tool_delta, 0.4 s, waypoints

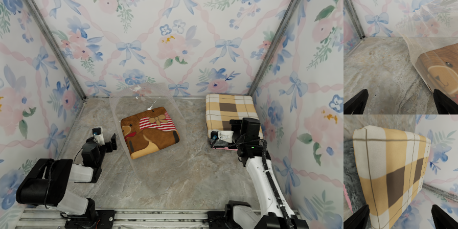R 287 676 456, 4 60 80, -1 -80 60, 85. L -354 786 488, -7 28 96, 100 2 7, 91. Camera 881, 0 78 63, 100 0 0

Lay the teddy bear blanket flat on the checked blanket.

R530470491516506499501 L500500500500500500501
